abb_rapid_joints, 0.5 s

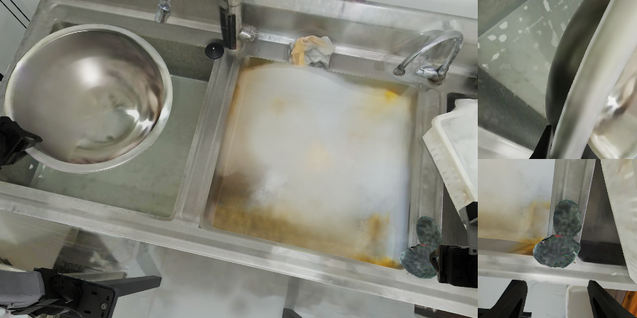R joints -36 84 71 -65 -7 -42, 254 -461 212, 22 0 -98, 13 -99 3, 67. L joints 38 96 69 -48 22 -20, 313 477 166, 41 -15 -90, 73 -54 42, 19. Camera 147 -53 896, 30 7 -95, 22 -98 0
T_ROB_R: MoveAbsJ [-35.5,84.5,71.2,-65.4,-6.8,-42.5], vmax, fine, tool0;
T_ROB_R: g_MoveTo 67.0;
T_ROB_L: MoveAbsJ [38.0,95.6,68.7,-47.9,22.4,-20.0], vmax, fine, tool0;
T_ROB_L: g_MoveTo 19.1;

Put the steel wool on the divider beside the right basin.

T_ROB_R: g_MoveTo 68.0;
T_ROB_L: MoveAbsJ [35.3,106.0,63.4,-37.5,34.0,-25.9], vmax, fine, tool0;
T_ROB_L: g_MoveTo 0.0;
